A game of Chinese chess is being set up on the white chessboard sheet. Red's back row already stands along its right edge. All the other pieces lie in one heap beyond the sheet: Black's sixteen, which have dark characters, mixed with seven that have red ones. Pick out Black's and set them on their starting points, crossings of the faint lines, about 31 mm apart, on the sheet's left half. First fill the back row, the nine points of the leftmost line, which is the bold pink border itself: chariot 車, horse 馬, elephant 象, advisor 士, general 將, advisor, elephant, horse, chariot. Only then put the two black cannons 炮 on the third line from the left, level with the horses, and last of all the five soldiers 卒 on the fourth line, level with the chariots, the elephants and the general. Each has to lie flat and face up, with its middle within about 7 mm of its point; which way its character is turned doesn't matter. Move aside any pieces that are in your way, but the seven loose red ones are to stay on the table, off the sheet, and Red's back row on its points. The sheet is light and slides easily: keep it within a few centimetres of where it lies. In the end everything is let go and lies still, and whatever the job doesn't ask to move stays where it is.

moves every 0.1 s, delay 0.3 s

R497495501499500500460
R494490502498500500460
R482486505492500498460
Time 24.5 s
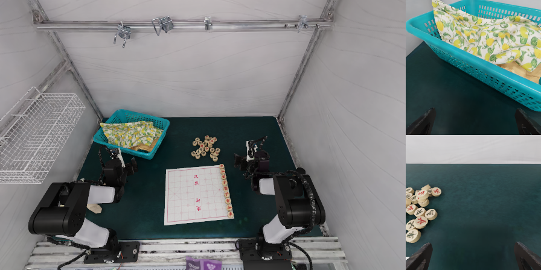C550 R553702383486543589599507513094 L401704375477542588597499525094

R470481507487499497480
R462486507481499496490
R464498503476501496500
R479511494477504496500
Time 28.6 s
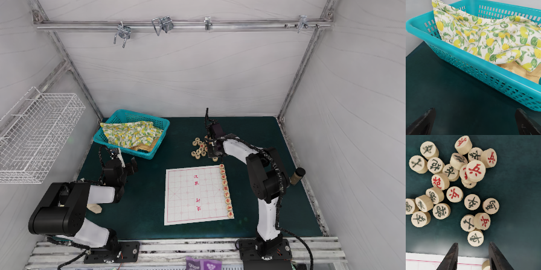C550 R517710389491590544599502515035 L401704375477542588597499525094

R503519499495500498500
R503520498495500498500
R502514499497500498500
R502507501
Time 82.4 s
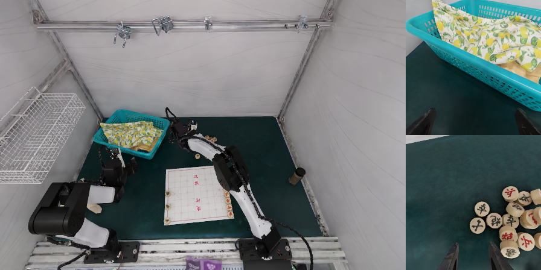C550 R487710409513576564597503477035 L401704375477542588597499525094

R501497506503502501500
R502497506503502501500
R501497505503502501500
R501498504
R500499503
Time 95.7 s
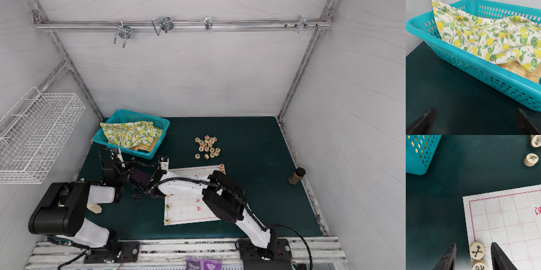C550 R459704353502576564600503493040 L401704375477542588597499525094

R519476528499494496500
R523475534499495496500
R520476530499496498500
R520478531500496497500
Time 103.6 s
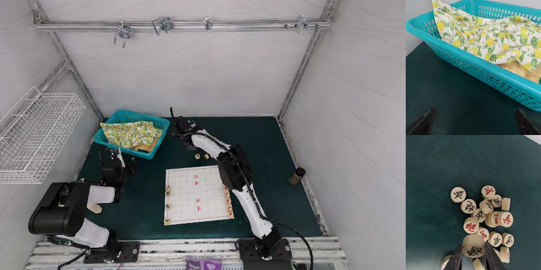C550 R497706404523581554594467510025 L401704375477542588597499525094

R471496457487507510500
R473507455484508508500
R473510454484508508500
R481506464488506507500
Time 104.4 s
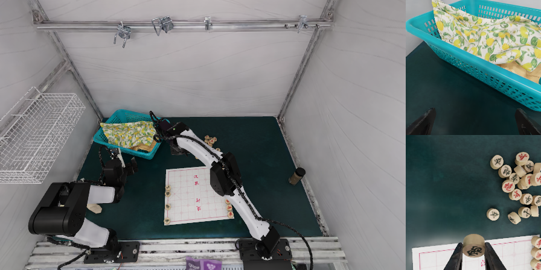C550 R478700385512591539598484507025 L401704375477542588597499525094

R483504467489505506500
R484505468489506506500
R482505469490505506500
R478507465489505507500
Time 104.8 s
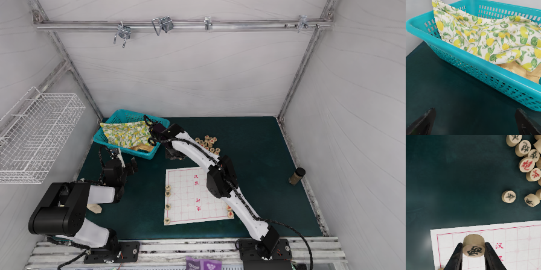C550 R472700377508595530599490504025 L401704375477542588597499525094

R474508462488506508500
R475509464488506508500
R477510467488506507500
R481508473490505506500
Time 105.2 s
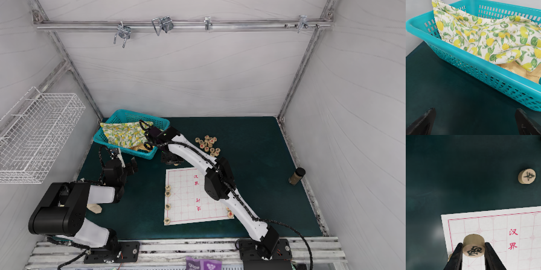C550 R466703368503598521600497500025 L401704375477542588597499525094

R484507478492505505500
R486507480493504505500
R487507481494503504500
R489509482495502504500
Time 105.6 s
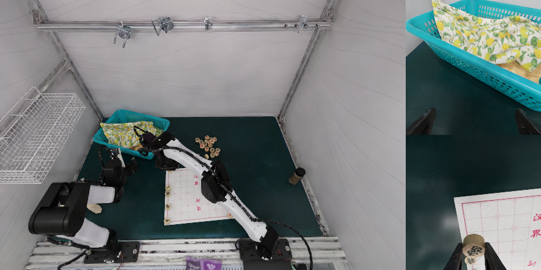C550 R461706362499599513600502497025 L401704375477542588597499525094

R489503487497502504500
R491501490498501503500
R491494494499501504500
R492497494499501503500
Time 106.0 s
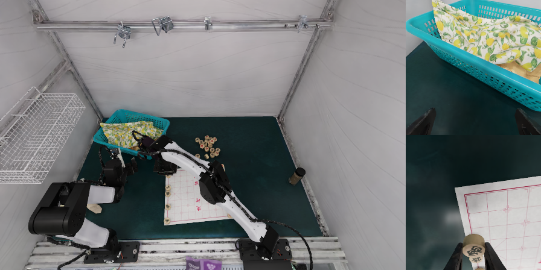C550 R459711357499600507600502494025 L401704375477542588597499525094

R493500494
R493502493
R494503493
R495501493
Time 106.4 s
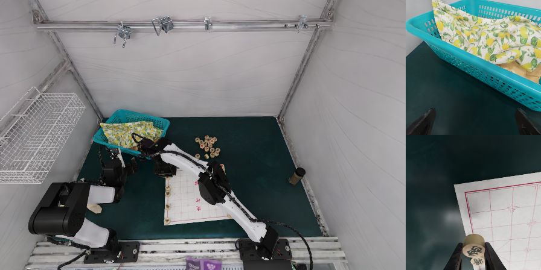C550 R458712356498600506600502493025 L401704375477542588597499525094

R494496494
R495495494
R495494494
R496494493
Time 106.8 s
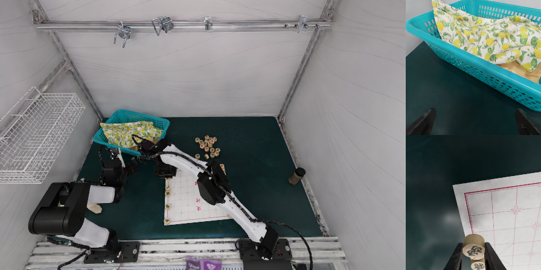C550 R458715356498600506600502493025 L401704375477542588597499525094

R496493494
R497493496
R498490499
R499489502
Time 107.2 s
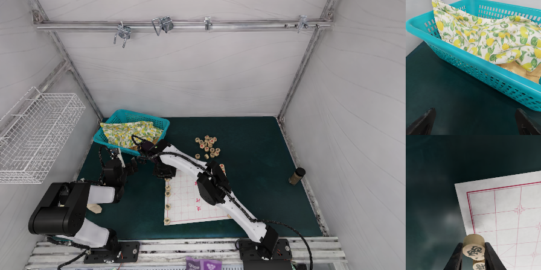C550 R457716355498600505600503493025 L401704375477542588597499525094

R499490502
R500492502
R500497501
hold
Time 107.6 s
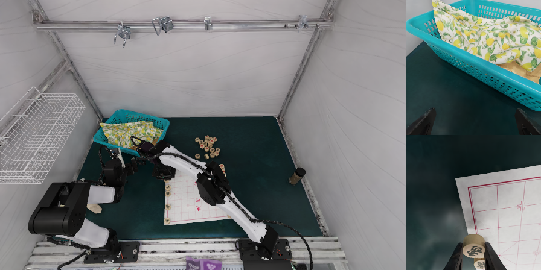C550 R457715354497600505600503493025 L401704375477542588597499525094

R501502501
R501502500
R501502500
R501502500
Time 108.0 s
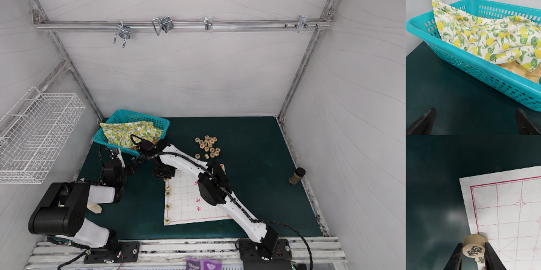C550 R456713355496600505600505493025 L401704375477542588597499525094

R501502500
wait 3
R501507500499500498500
R502512500498500497500
R502517500498500496500
R503523498497500495500
R505527497496500494500
R506527497496500494500
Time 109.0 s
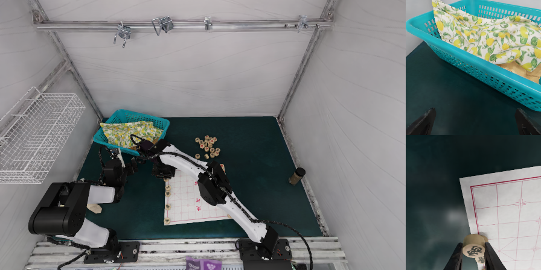C550 R456713355495600506600505493025 L401704375477542588597499525094

R506522497496500495500
R505518497497500495500
R504517497497500496500
R504517497497500496500
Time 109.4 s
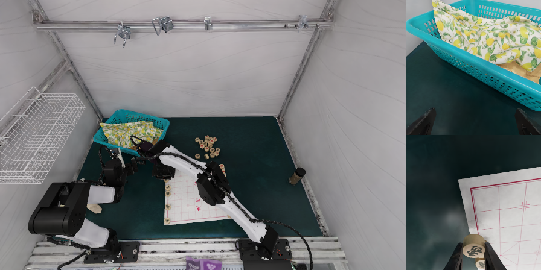C550 R456715355497600505600504493025 L401704375477542588597499525094

R504517497497500496500
R504517497497500496500
R504515497497500496516
R503508498498500498516
R501501499500500499511
R500497500
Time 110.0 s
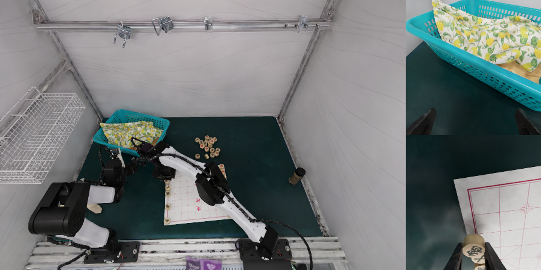C550 R457719354500600502600500493030 L401704375477542588597499525094

R500497500
R500497501
R498487502502500502500
R496477503503500504500
R496464505505500506494
R495451506506500508494
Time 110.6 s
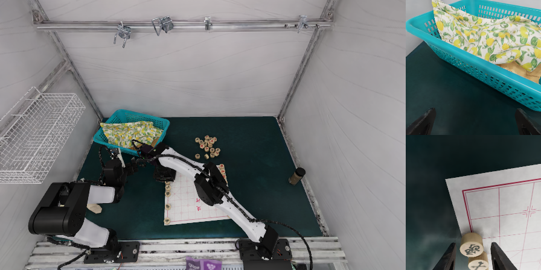C550 R457720354501600502600499493040 L401704375477542588597499525094

R504446513506504508500
R513446519505507507500
R526456526504511505500
R534467530502514503500
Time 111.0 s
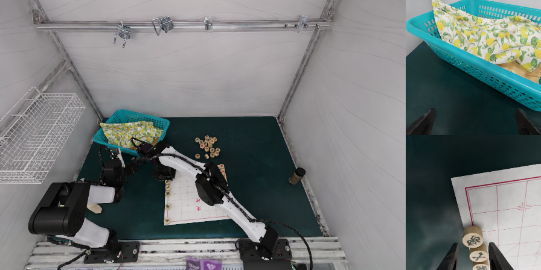C550 R457716354499600503600502493035 L401704375477542588597499525094

R538474529502515503500
R526480519502510502500
R524482518502510503500
R522482523504510504500
